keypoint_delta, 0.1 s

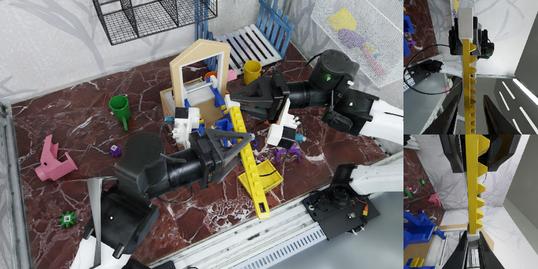R 69 470 361, -98 -7 -16, 6 -100 4, 16. L 70 460 251, 91 7 42, 6 -100 3, 42. Camera 857, 0 86 51, 100 0 0

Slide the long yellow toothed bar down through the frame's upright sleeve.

R500500500501484501499516500 L504503503500494502500503500
